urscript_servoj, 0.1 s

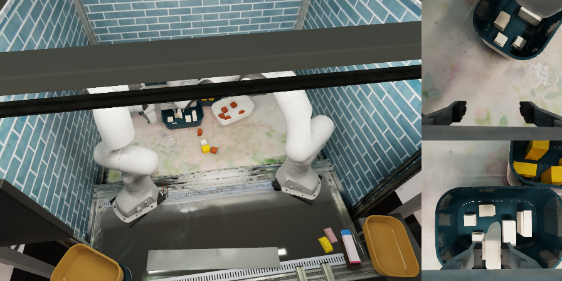R joints -15 44 15 -91 -14 134 102, 452 163 104, 1 1 -100, 2 -100 -1, 22. L joints 31 6 19 -153 -5 159 101, 414 352 114, 0 1 -100, -82 -58 0, 76. Camera -571 113 1191, 59 -8 -81, -13 -99 0
servoj([-0.2691, 0.7710, 0.2557, -1.5921, -0.2526, 2.3411, 1.7743]) # right
rq_move(182) # right
servoj([0.5481, 0.1109, 0.3256, -2.6774, -0.0894, 2.7804, 1.7670]) # left
rq_move(7) # left

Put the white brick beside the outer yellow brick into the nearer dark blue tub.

servoj([-0.2636, 0.7626, 0.2637, -1.5919, -0.2436, 2.3268, 1.7582]) # right
rq_move(197) # right
servoj([0.5408, 0.0983, 0.3320, -2.6858, -0.0886, 2.7779, 1.7697]) # left
rq_move(6) # left
